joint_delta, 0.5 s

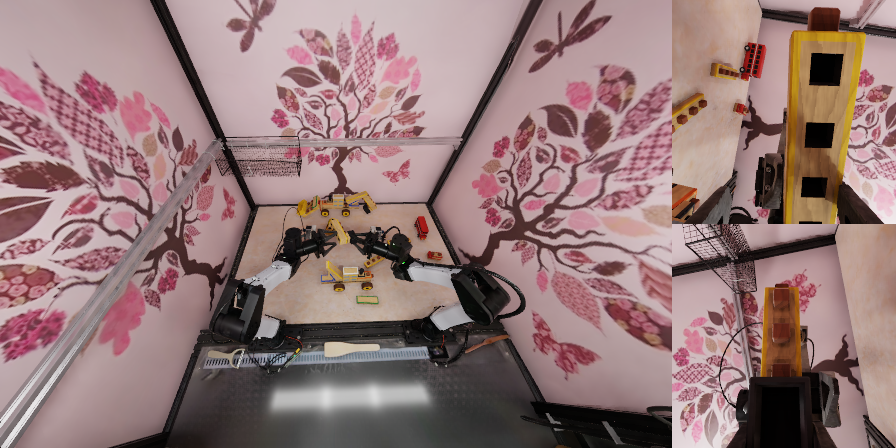R joints 31 85 35 50 -31 100, 315 -18 228, 48 88 0, -16 8 -98, 31. L joints -17 80 38 31 47 -90, 324 69 216, 40 -90 -14, 19 -7 98, 58. Camera -140 80 871, 64 -3 -77, -4 -100 0

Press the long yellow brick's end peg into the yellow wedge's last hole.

R511500501494470496469 L490561566511536497499
